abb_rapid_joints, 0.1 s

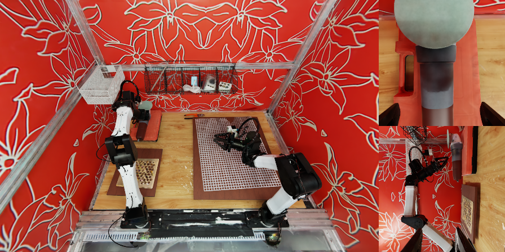R joints 14 95 37 56 -56 91, 349 -77 195, 35 93 -2, -3 -1 -100, 34. L joints 9 129 127 -58 6 10, 547 379 158, 51 -4 -86, -4 -100 2, 89. Camera -136 63 872, 65 1 -76, 0 -100 -1
T_ROB_R: MoveAbsJ [13.9,94.8,37.1,56.4,-56.1,90.6], vmax, fine, tool0;
T_ROB_R: g_MoveTo 34.2;
T_ROB_L: MoveAbsJ [9.5,129.1,127.0,-58.1,6.4,10.3], vmax, fine, tool0;
T_ROB_L: g_MoveTo 89.4;

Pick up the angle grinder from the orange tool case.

T_ROB_R: g_MoveTo 33.7;
T_ROB_L: MoveAbsJ [9.0,135.7,129.6,-53.8,6.3,10.0], vmax, fine, tool0;
T_ROB_L: g_MoveTo 89.7;
